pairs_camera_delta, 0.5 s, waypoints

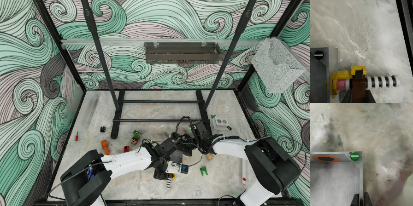R 110 241 835, -69 33 64, 21 -76 62, 4. L 66 340 739, 39 66 64, -21 74 -64, 15. Camera 844, 1 -63 -78

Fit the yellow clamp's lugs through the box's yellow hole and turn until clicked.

R: position x=-2 y=+4 z=-1 rotation rx=-1.1 ry=-0.2 rz=+0.1 grip=-4 | L: position x=+12 y=-8 z=+1 rotation rx=+6.7 ry=-15.7 rz=+11.5 grip=-15
